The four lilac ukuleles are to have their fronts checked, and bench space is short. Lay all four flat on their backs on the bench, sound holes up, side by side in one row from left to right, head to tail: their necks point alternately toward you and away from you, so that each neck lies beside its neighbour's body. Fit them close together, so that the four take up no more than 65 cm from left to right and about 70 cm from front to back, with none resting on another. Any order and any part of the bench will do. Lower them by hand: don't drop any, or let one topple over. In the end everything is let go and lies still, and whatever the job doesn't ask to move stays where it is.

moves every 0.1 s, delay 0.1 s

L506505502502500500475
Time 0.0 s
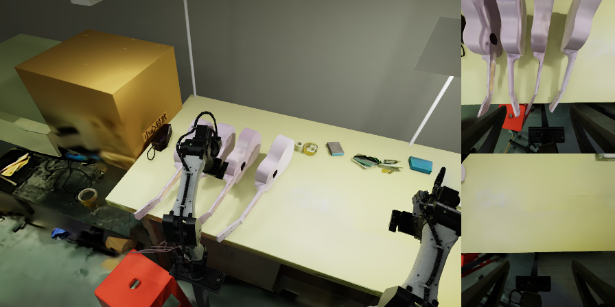C545 R643714374514590541593502464094 L482712435517589542593500464094

L513510504505501500476
L524520507508502498488
L532521509512503497500
L539525511517504495500
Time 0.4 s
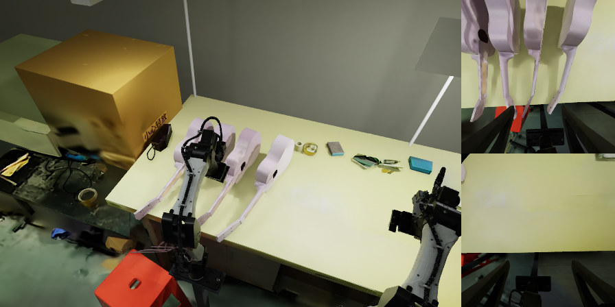C545 R643714374514590541593502464094 L489722435519590539591499459071

L545529514519505494500
L546533514520505492500
L547532517521504491500
L547530514521504489500
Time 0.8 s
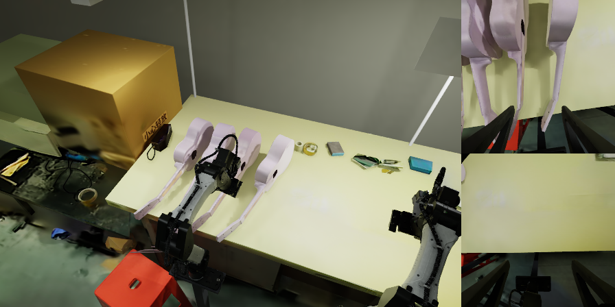C545 R643714374514590541593502464094 L503740433525586544586500450071

L549527512521504488500
L545526515517502489500
L542526520514501490500
L534522527512498492500
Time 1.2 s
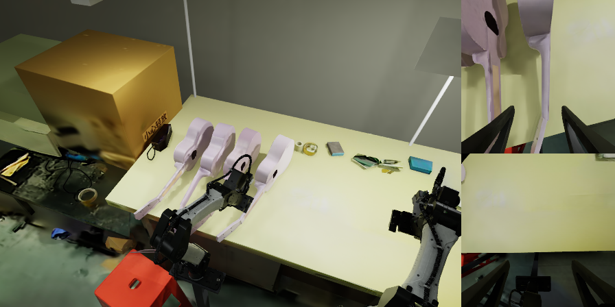C545 R643714374514590541593502464094 L516756432533581549582501443071

L527523528509498494500
L518508523508498494500
L512496518508498494500
L508486511507499495500
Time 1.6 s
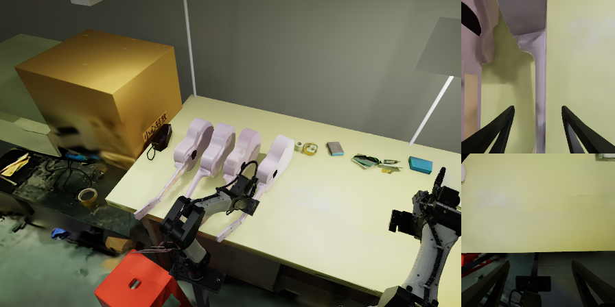C545 R643714374514590541593502464094 L521764436535579551582500443071

L505485506505500496500
L503487504504500497500
L503488504504500497500
L503488504504500497500
L503488504503500497500
L503488504503500497500
L504488504504500497500
L504488503504501497500
L503488504504500497500
L503488504504500497500
L503488504504500497500
L503488504504500497500
L503488504504500497500
L503488503504500497500
L510494511504501496500
